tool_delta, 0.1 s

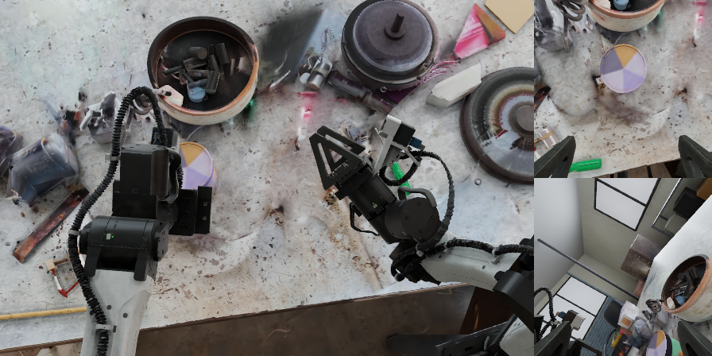R 84 800 287, -65 -22 73, 21 87 44, 94. L -147 825 198, 3 90 43, 100 0 -8, 93. Camera 1041, 0 96 27, 100 0 0

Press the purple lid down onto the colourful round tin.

done
